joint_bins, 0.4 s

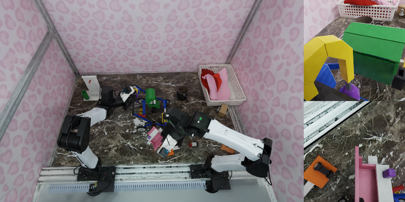R joints 59 68 69 -65 -14 -86, 102 -50 223, 0 50 -87, 52 74 42, 4. L joints -12 95 49 21 46 25, 395 97 167, 46 -83 -30, -88 -46 -9, 15. Camera -178 11 986, 55 -1 -83, -2 -100 0

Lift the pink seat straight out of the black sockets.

128 128 128 128 128 128 0 129 130 127 130 129 129 0
